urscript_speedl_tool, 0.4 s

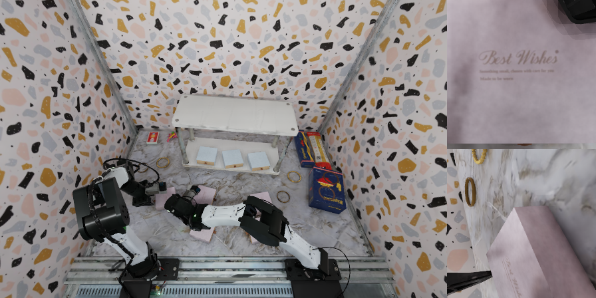R -218 820 383, -57 53 63, 48 84 -27, 2. L -314 832 391, 28 95 9, 22 3 -97, 44. Camera 870, 1 77 64, 100 -2 0

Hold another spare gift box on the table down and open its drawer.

speedl(in_tool([0.000, 0.057, 0.007, -0.17, 0.00, -0.08]), a=5) # right
rq_move(247) # right
speedl(in_tool([0.016, 0.014, 0.014, -0.04, 0.01, -0.01]), a=5) # left
rq_move(148) # left
